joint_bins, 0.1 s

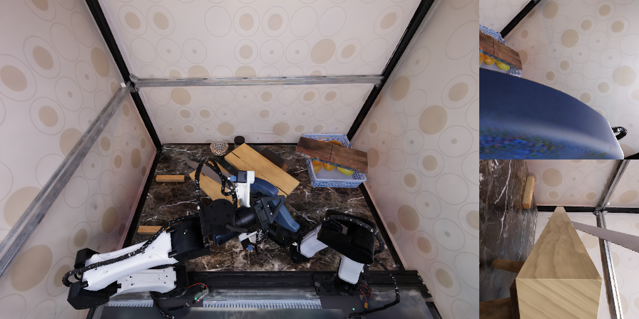R joints 59 105 24 81 9 -91, 235 50 139, 63 78 0, -1 1 100, 19. L joints -74 58 63 -7 -14 -51, 141 -26 414, 50 -86 -5, -52 -36 77, 28. Camera -121 74 891, 65 0 -76, -1 -100 -1

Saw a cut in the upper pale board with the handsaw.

128 128 128 128 128 128 0 132 127 126 129 132 128 0
